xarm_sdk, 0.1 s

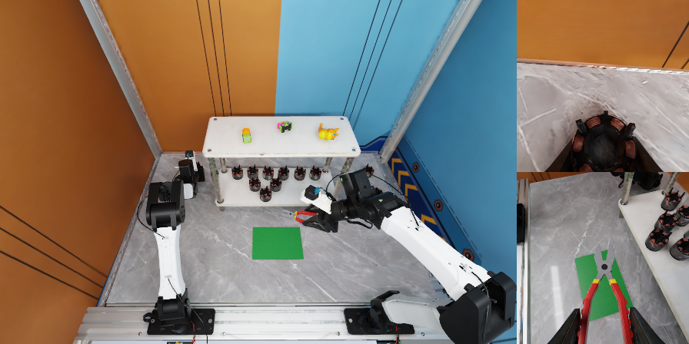R 250 -88 217, 20 73 -65, 96 -27 -1, 46. L 632 369 18, 89 9 -44, 10 -100 0, 50. Camera -133 65 874, 66 0 -76, 0 -100 0
right.set_servo_cartesian([250.1, -88.0, 216.6, -179.4, -49.1, 73.6])
right.set_gripper_position(412)
left.set_servo_cartesian([632.5, 368.9, 17.6, 179.9, -63.7, 5.8])
left.set_gripper_position(441)

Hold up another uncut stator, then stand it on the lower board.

right.set_servo_cartesian([251.8, -57.4, 218.8, -179.6, -49.2, 70.5])
right.set_gripper_position(402)
left.set_servo_cartesian([615.3, 366.7, 57.9, 179.9, -63.4, 4.8])
left.set_gripper_position(76)
